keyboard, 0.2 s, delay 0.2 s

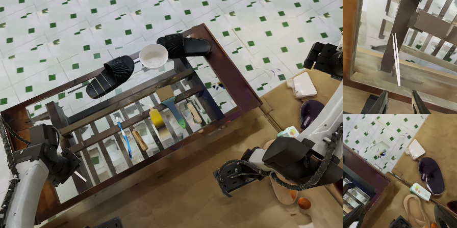R 415 543 340, 18 89 43, 91 1 -41, 93. L -333 791 98, -5 100 0, 64 3 77, 33. Camera 860, 0 94 35, 100 0 0

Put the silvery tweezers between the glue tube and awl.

L> d1 f1 w1 x1
